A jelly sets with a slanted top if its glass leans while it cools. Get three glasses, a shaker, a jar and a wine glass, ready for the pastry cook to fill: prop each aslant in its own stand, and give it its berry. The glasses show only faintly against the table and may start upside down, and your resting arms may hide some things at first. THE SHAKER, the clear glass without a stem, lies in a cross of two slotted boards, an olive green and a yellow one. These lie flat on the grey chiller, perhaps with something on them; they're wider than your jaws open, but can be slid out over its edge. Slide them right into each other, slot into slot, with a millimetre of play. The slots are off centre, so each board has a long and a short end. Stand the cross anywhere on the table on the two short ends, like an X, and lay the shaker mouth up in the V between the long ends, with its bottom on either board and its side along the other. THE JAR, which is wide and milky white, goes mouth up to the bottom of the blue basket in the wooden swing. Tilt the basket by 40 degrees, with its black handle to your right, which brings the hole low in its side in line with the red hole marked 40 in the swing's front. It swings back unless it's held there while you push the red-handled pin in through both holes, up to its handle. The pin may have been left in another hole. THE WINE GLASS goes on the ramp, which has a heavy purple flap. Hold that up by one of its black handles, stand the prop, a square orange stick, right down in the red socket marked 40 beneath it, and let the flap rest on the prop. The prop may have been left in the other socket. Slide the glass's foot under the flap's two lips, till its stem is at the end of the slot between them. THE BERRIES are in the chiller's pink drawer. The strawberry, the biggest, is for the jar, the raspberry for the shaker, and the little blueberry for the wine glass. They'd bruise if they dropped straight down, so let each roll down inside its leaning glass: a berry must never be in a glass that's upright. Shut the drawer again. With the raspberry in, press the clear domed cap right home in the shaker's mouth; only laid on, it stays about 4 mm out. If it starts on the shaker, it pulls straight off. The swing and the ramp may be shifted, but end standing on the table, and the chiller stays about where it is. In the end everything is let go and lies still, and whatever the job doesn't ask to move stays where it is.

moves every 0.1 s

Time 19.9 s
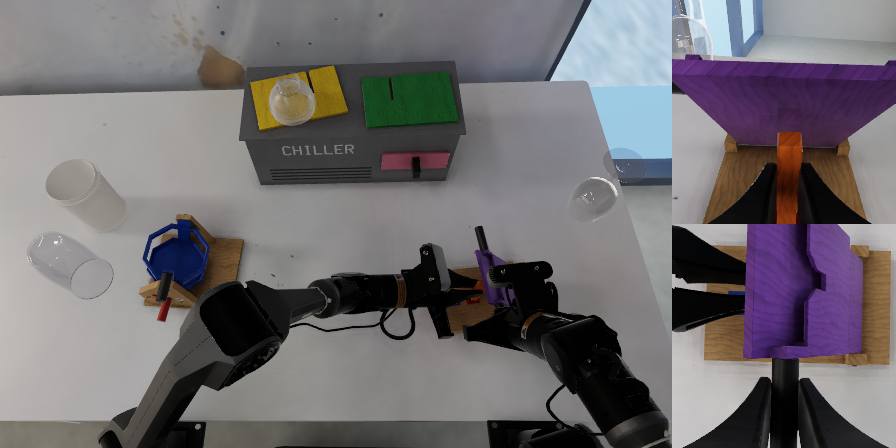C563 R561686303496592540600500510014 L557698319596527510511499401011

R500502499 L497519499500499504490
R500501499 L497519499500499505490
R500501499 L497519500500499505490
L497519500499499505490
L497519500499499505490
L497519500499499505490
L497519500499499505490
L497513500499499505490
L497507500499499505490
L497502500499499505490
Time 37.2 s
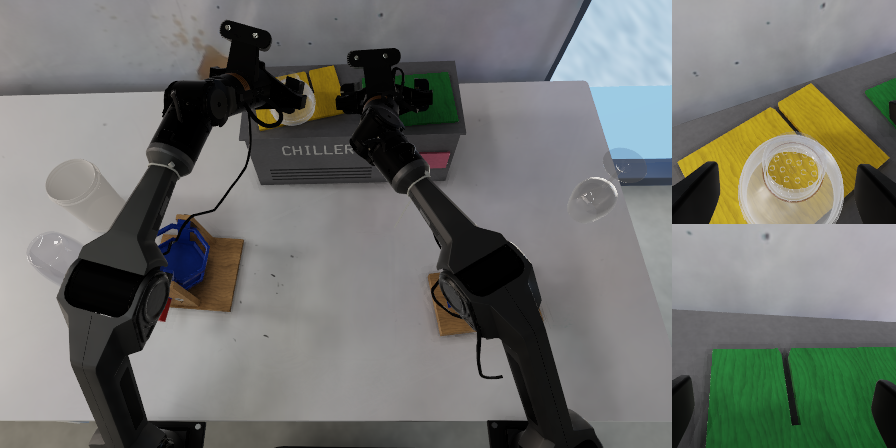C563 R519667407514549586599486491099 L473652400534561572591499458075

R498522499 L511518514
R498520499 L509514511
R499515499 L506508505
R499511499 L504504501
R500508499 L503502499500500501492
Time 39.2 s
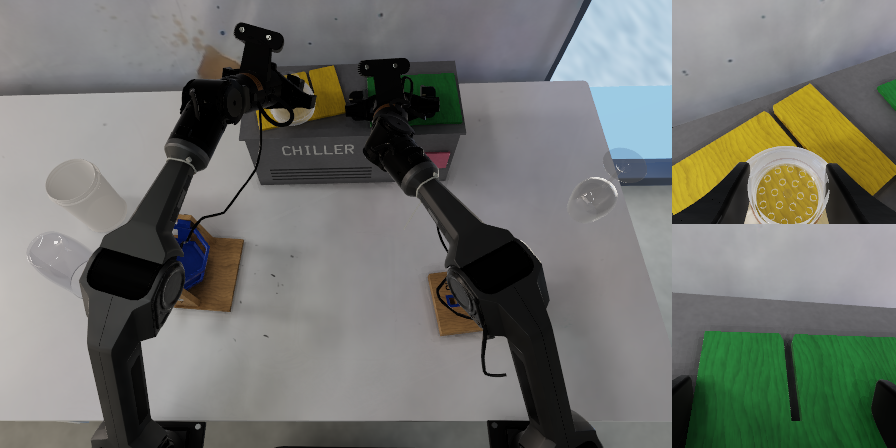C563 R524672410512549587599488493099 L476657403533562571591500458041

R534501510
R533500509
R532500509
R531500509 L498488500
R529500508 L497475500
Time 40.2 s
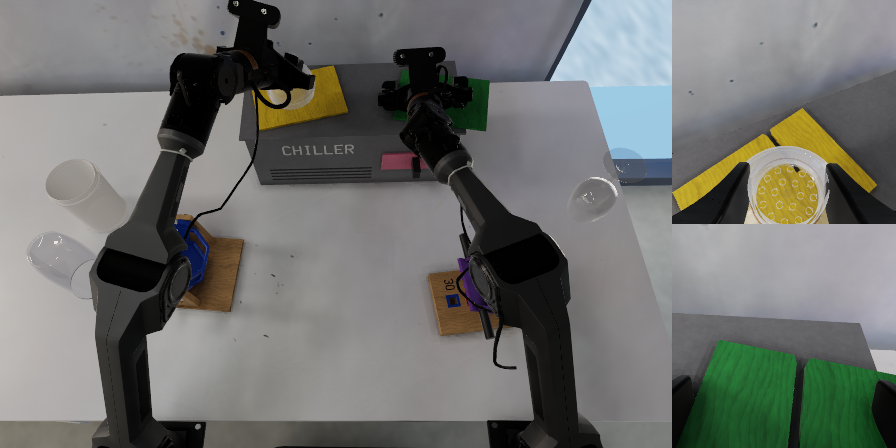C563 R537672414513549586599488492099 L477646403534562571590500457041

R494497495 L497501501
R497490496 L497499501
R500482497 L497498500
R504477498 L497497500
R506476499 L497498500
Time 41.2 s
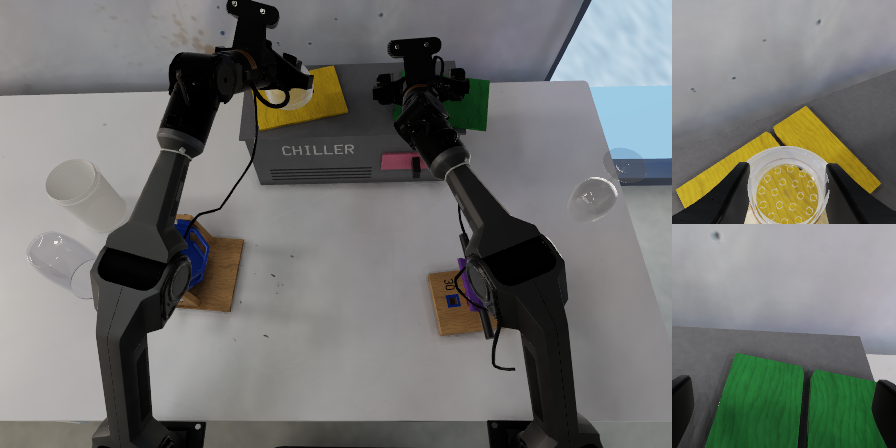C563 R535667413513550586599487493099 L476646403534562571591500457041

R504493499
R503494499
R502495499
R502497500
R502499500
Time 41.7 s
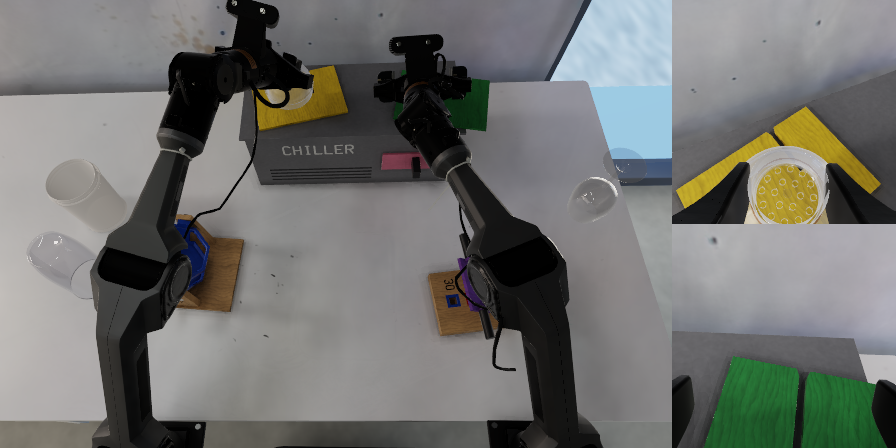C563 R535665413513550586599487492099 L476646403534562571591500457041

hold
hold
hold
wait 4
R512499502501502502492 L513502495500502499490
R526496505502503503492 L527502490500505497490
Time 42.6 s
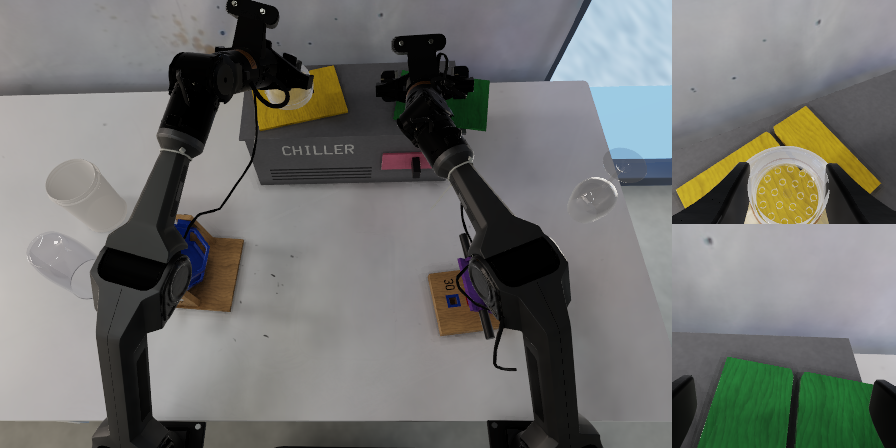C563 R538665413514550586599488491094 L476646403534563570590499457041

R549492508504506507485 L546504480500509495490
R566488509506508510485 L562503472501512492490
R575485506508509512485 L569501465502513490490
R578485503508510513485 L569500461503513489490
R576484498509509513485 L565501457503511489490
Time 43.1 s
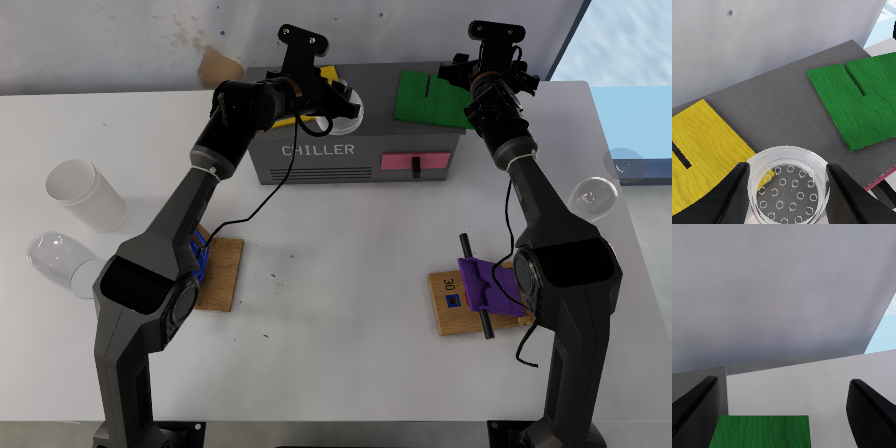C563 R568660415521545587597501476067 L500650390550560563582490444041

R575485495509509513485 L562501454502510489490
R574486489511509515485 L557503450501509489490
R573488485512509516488 L553504448501508489490
R542503485514502526493 L546507444500507490490
R513517487516496533500 L542509441500506491490
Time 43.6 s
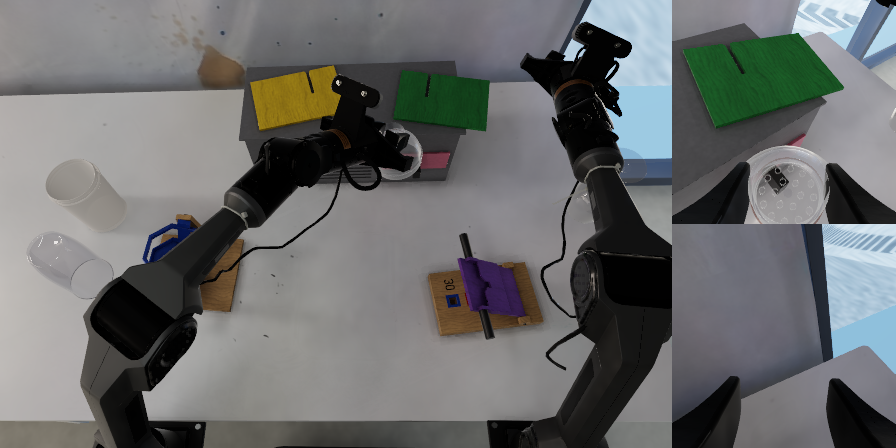C563 R597657408522537590589529466046 L522655368564553555573480435040

R473529490515489539500 L534512437499504492490
R447533491514486542500 L528514436499503492490
R438529486512485543500 L518518435499501493490
R439524481511485543500 L511520435500500495490
R445517474510487544500 L500524436500498497490
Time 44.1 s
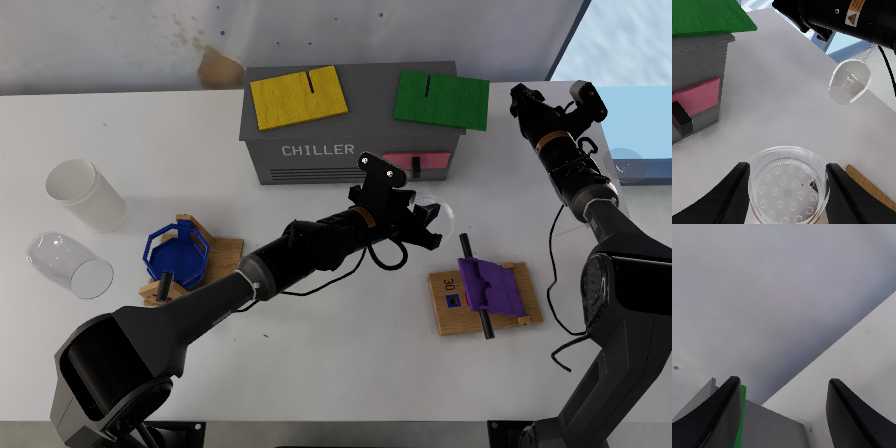C563 R580671402490526596561578485046 L531663341570550550568473432040

R449513469509488545500 L492526437500498499490
R456507464508489545500 L481528440501496501490
R461503461507490544500 L473530444501495503490
R471499467505492536500 L463531450503495505490
R479496474504494528500 L455532454503494507490
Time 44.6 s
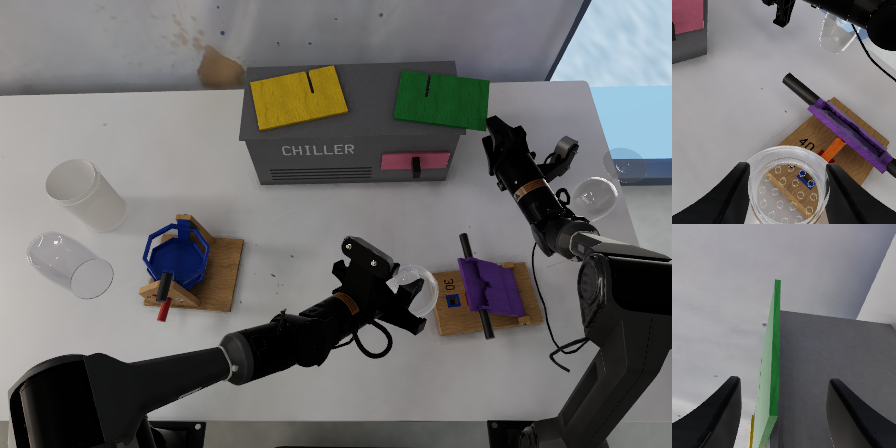C563 R566675389471508595514599496046 L524675317567552552571474434040

R488496486503496516500 L448531460505494508490
R493497493503498508500 L443531465506494510490
R495498498502499503500 L438529472507494511490
R496500499 L435528476508495512490
R496501499 L439526483508495511490
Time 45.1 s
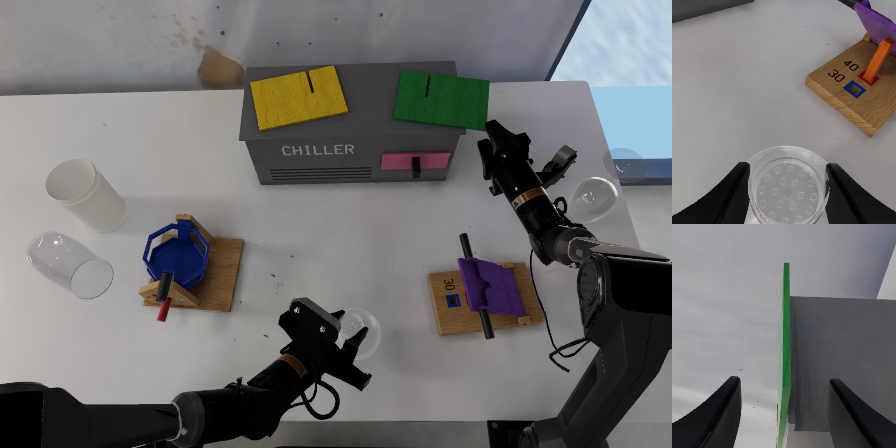C563 R564674385468501595501600499046 L500688301556557560578490438040

R496501499 L445524489508496511490
R497501499 L464523496506497507490
R498502500 L480524499504498503490
R499502500 L492521501503499501490
R500503500 L496517500
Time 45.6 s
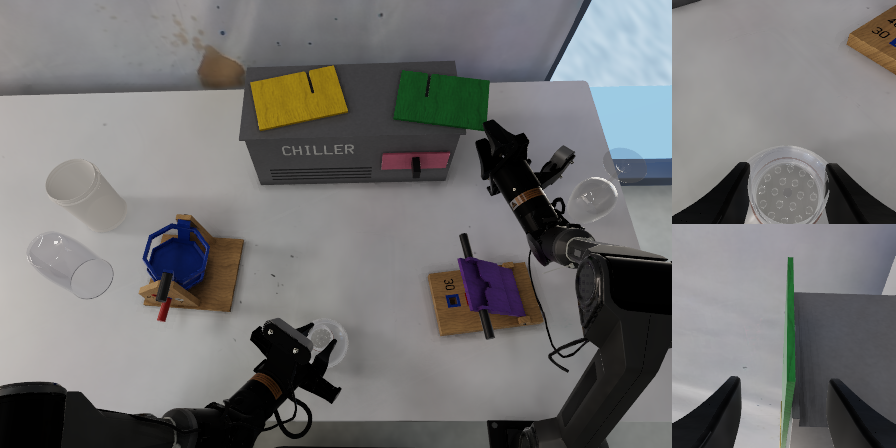C563 R563673385467500595500600500046 L489697299550557565580498440040

R500503500 L497510500
R500502500 L496506500
L495503499
L495503499
L495503500
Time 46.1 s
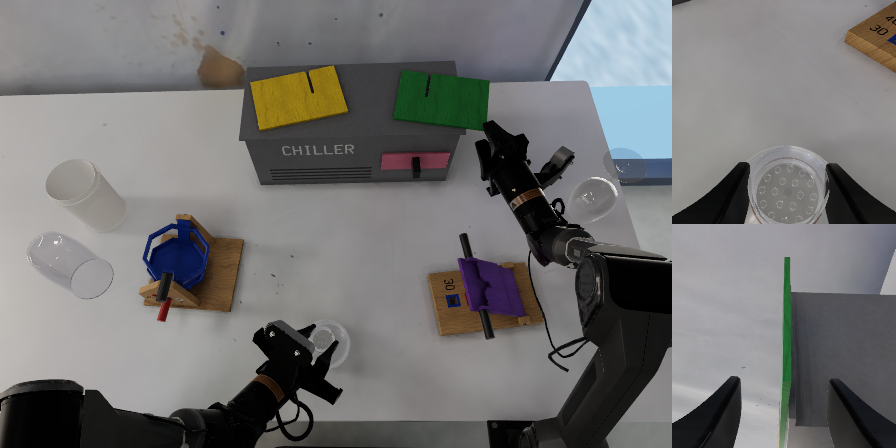C563 R563674385467500595500600500046 L490698299550557565580498440040

L494503500
L495502500
L497502500
L498502500
hold
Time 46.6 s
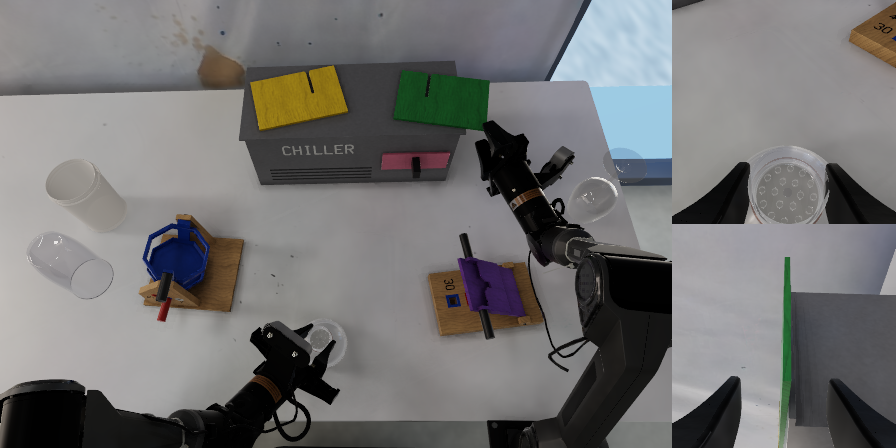C563 R563674385467500595500600500046 L488698299550556566580500440040

hold
hold
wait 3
L499501500499500500536
L499501500499500500536
L501501499499500500525
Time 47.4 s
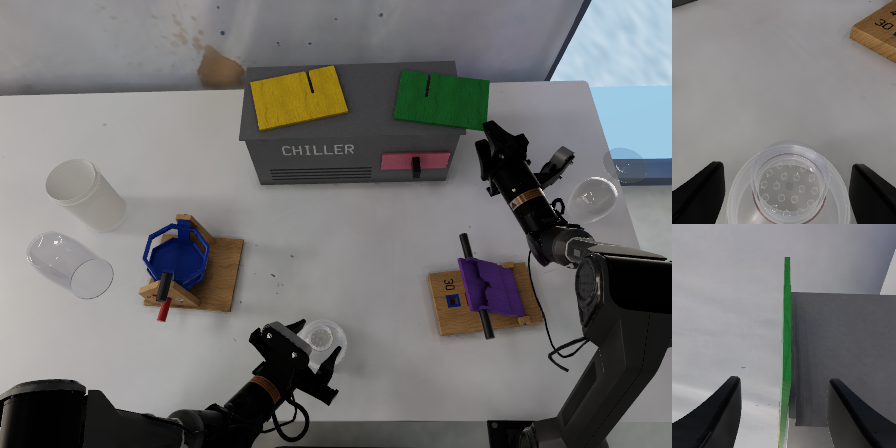C563 R563674385467500595500600500046 L488699299550557566580501439072

L502499499499500500506
L502499500
L502498500
L502497501
L497490493
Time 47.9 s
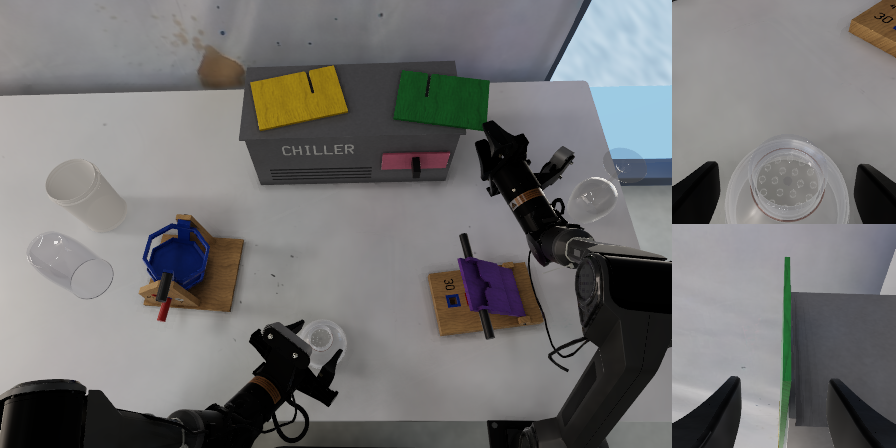C563 R563674385467500595500600500046 L488699298549558565579501439075

L491484485
L492477476499501497524
L494476471498502496524
L519475475494505491513
L543473481492507486500
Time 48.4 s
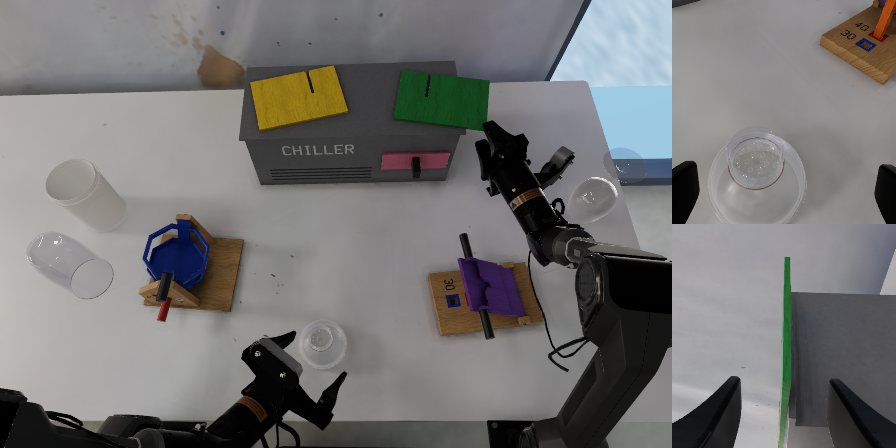C563 R563674385467500595500600500046 L490690289556556561577492437099

L563466485491510481500
L571464486490513480500
L572463489491515483500
L572462490491515485500
L570460498492516488500
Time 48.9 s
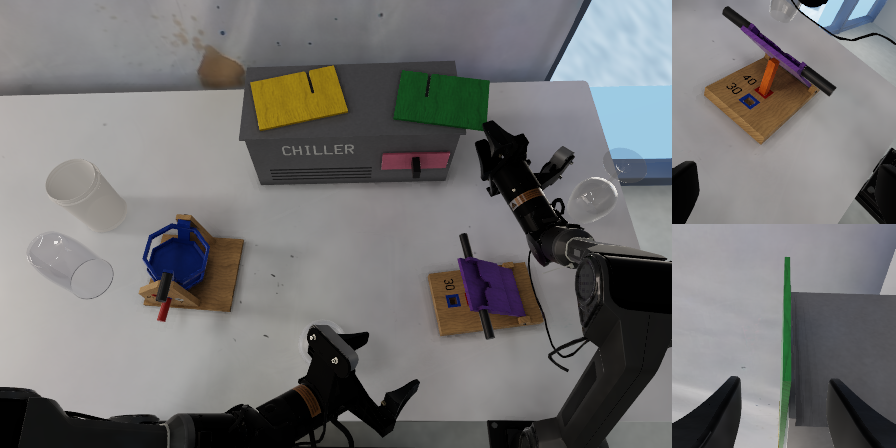C563 R563674385467500595500600500046 L518674285578545543560465428099

L567460505493515491500
L559465523496512497500
L551470538499509503500
L536480556502503508500
L524487567505498511500
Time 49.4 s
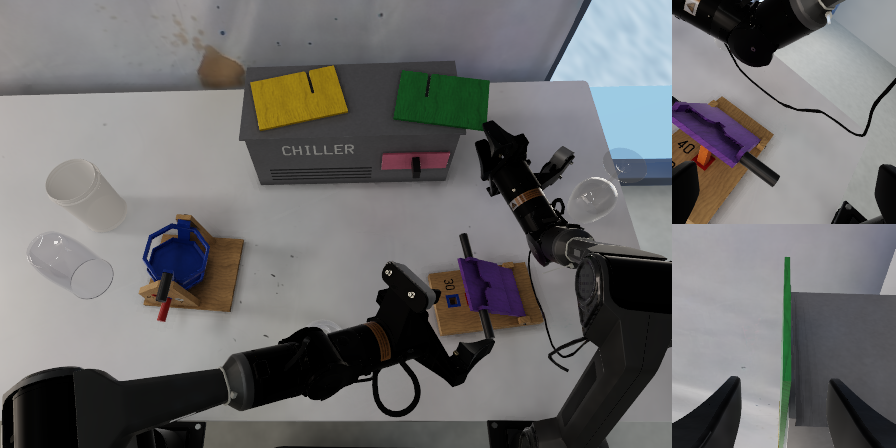C563 R563674385467500595500600500046 L541660300583545532551461423099

L511495574506493513500
L504498577506489513500
L496501580507486512500
L491502581507485512500
L487504580507484510500
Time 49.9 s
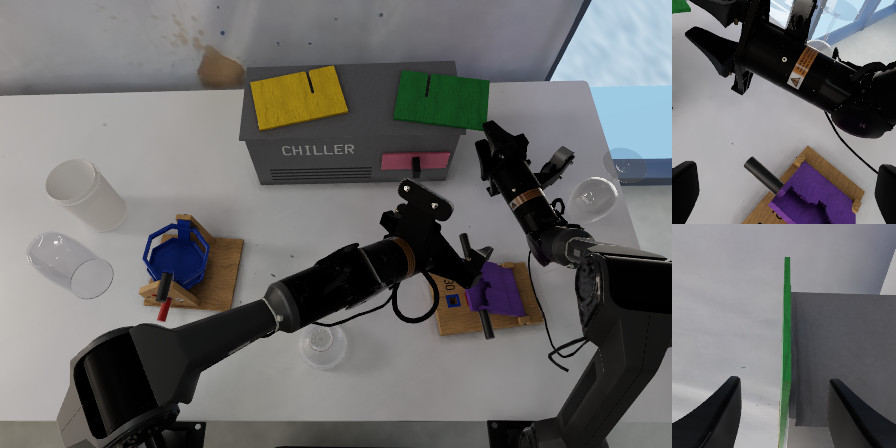C563 R563674385467500595500600500046 L542660332568555548568477430099

L484505579507483510500
L479506578507482509500
L475506578507482509500
L470505576508482508500
L466504574508481508500
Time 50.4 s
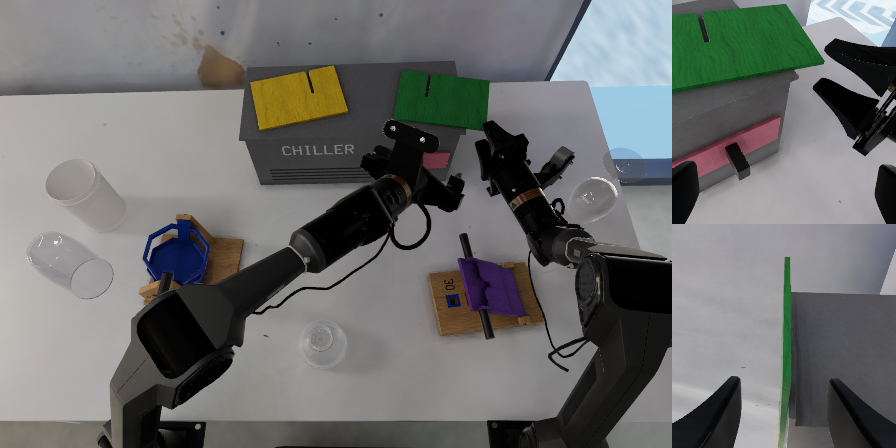C563 R563674385467500595500600500046 L533663364547556568585493448099

L461502571508481507500
L456501570508480507500
L451500567509479507500
L447499564510478506500
L442498559510478506500
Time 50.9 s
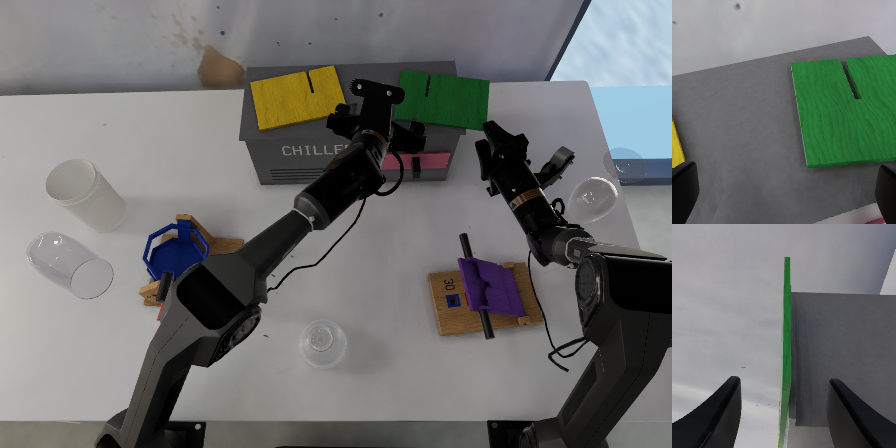C563 R563674385467500595500600500046 L515665392520551584596506474099

L439496556511478505500
L438494550511478505500
L438493545511479504500
L451493532508483503500
L464494521506488503500
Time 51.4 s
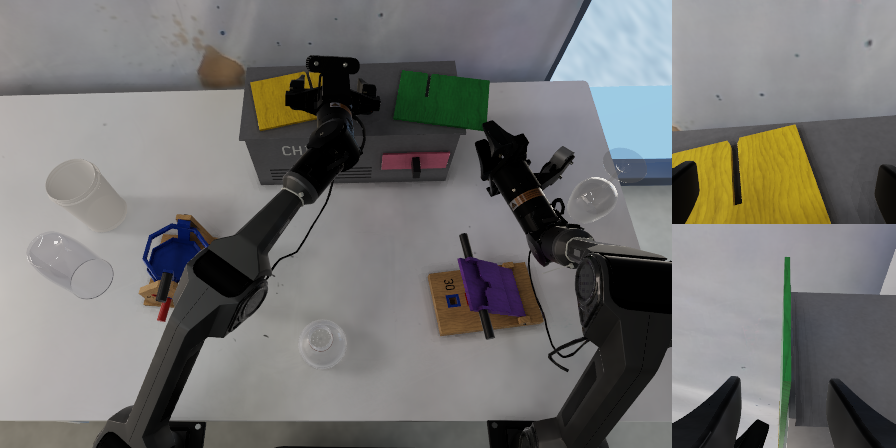C563 R563674385467500595500600500046 L492665411493540591599514502099

L481494510504493502500
L492495504503497501500
L498495501
L499496500
L500496500
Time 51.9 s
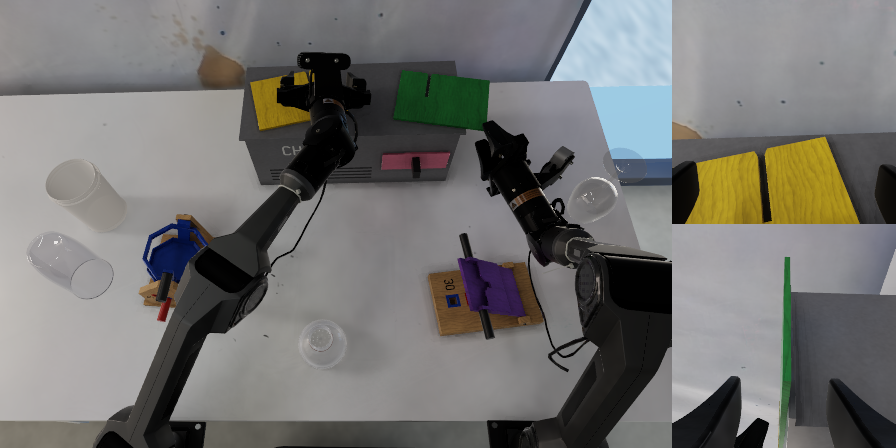C563 R563674385467500595500600500046 L489664413489538592599515506099

L501497500
L501497499
L500497500
hold
hold
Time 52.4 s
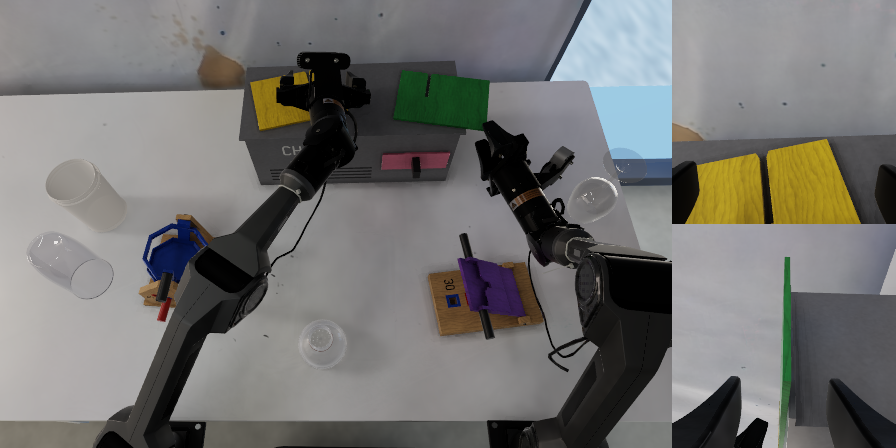C563 R563674385467500595500600500046 L488664413488537592599515507099

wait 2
L501504501
L502509502
L502514502
L503520503
L503523504
L503523504
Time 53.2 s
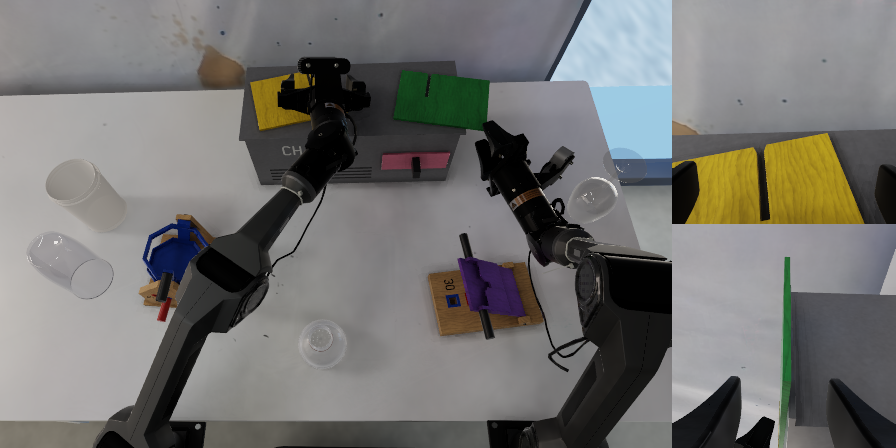C563 R563674385467500595500600500046 L488667414488536592599514507099

L503518502
L503512501
L502508501
L502507501
L495507504
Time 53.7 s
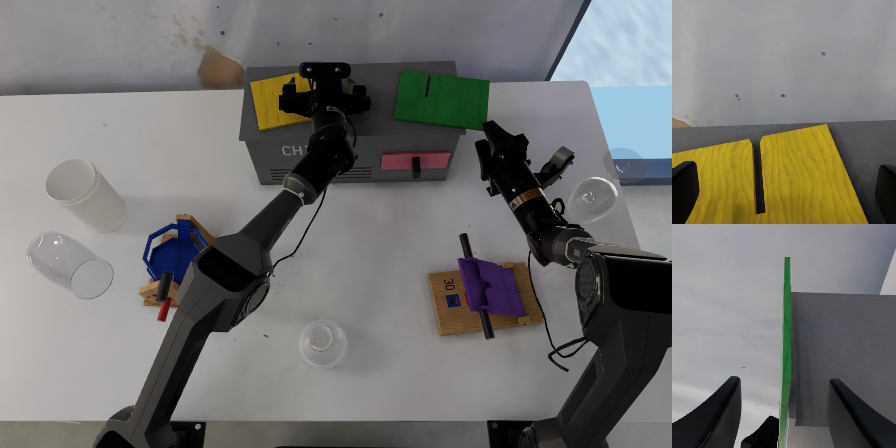C563 R563674385467500595500600500046 L489670414488536592599514507099

L488507507
L482506508499499500500
L475502509500496500500
L471502509500494500500
L470502509499494500500
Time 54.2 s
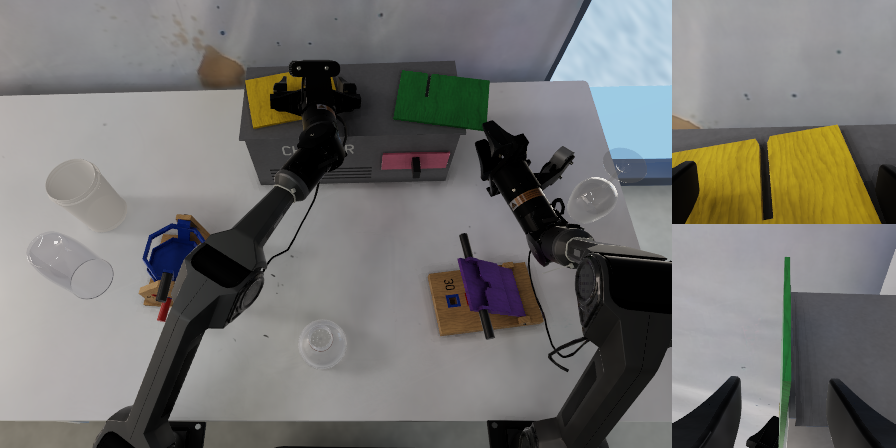C563 R563674385467500595500600500046 L483671417487536592599514509099

L470502509499494500500
L470502509499494501500
L470502508499494500500
L470502508499494500500
L471503508499494500500
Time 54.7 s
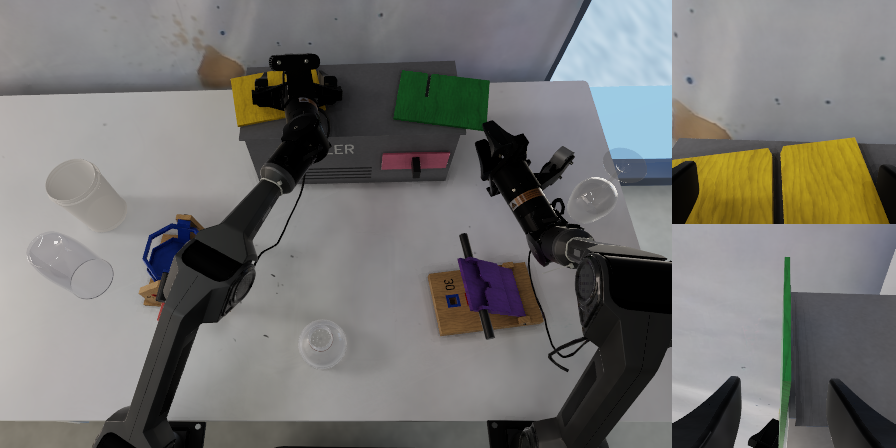C563 R563674385467500595500600500046 L474670420482536592598514514099

L472503507499494500500
L480504505499496500500
L487504503499497500500
L493504501
L494504501
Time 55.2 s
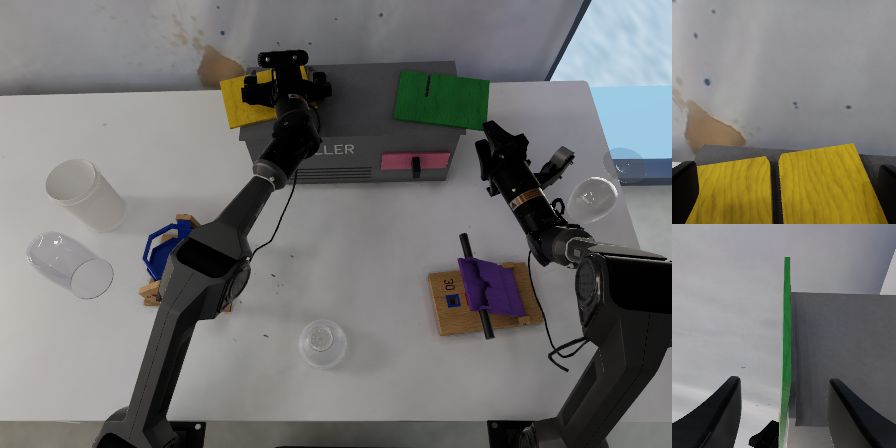C563 R563674385467500595500600500046 L469670421479536591598514517099

L494504501
L494504501
L495503500
L496503500
L496502500
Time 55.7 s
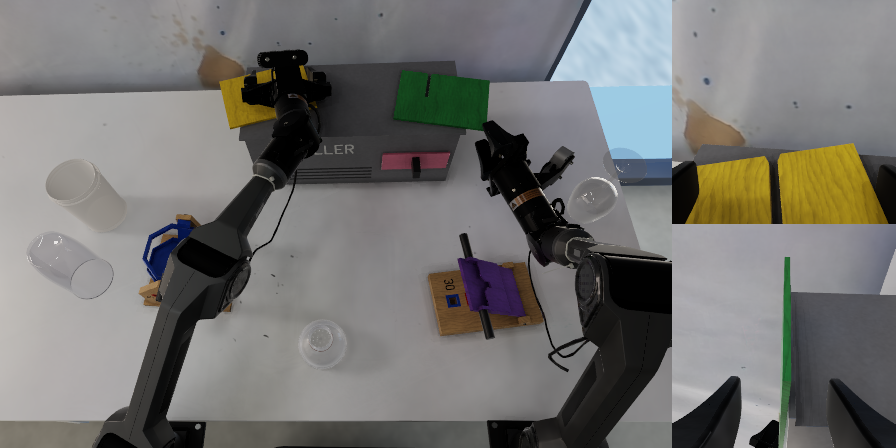C563 R563674385467500595500600500046 L469670422479536591598513517099

L496503500
L497502500
L498502500
L499502500
L499502500
L499502500
L499502500
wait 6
R502500504500499500500 L506501499
R503500508500497500500 L512501499
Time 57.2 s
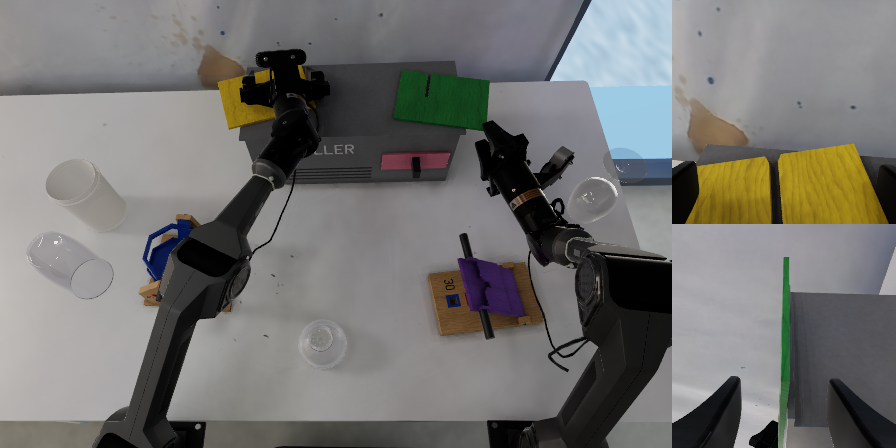C563 R563674385467500595500600500046 L468670422478536591597513518099

R503499508 L514500498
R502498505 L516498496
R503499503 L514487494
R503499502 L512476493
R503499502 L490474500501501500492
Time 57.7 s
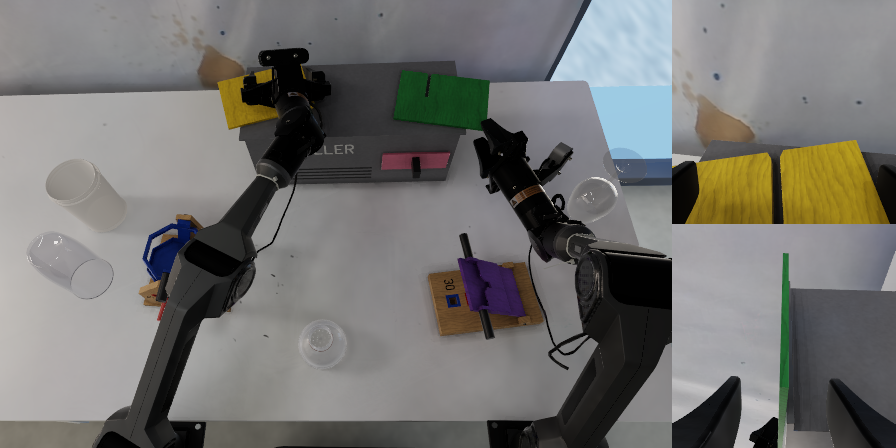C563 R562674386464500593500600500046 L468670421475538589597516521099

R503498502 L469471508503499501492
R503499502 L446472515505497502485
L431474520507495502485
L427478519507496503485
L429478516507497504485
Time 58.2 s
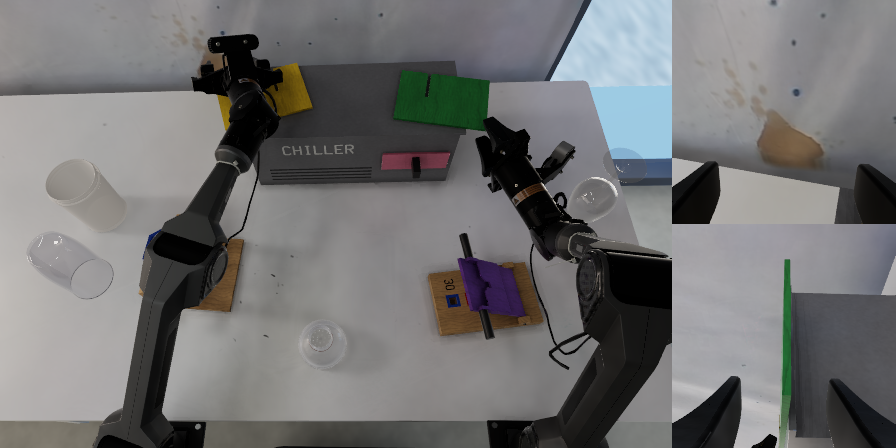C563 R563674387465500594500600500046 L441668427464536586593522530072

L431477512506497504485
L432477509506497504485
L432477506506497504485
L431478503505498505488
L431478499505498505494
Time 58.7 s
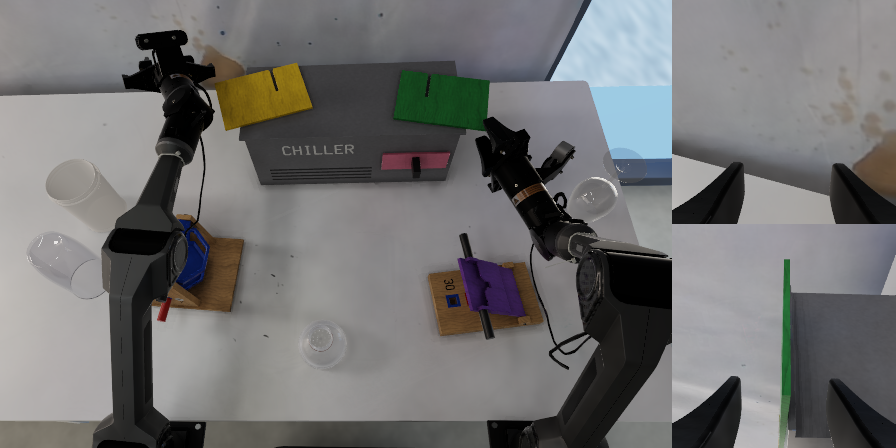C563 R563674387465500594500600500046 L406667429453533582588527540047

L431478496504498505500
L432479493504498505500
L433480490504499505500
L433481486503499505500
L434481484503498504500
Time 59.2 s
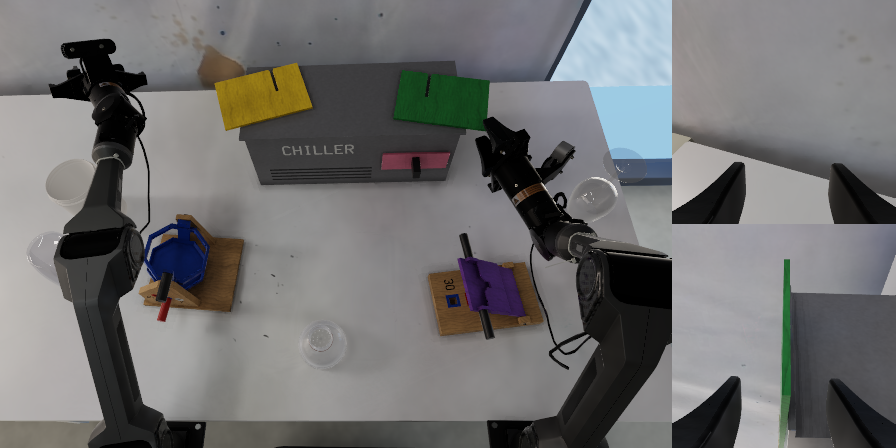C563 R563674387465500594500600500046 L372666423444530577582533547046

L435481481503499504500
L436482478502500506500
L463488490497512512500
L490492504493524518500
L534495522492535522500
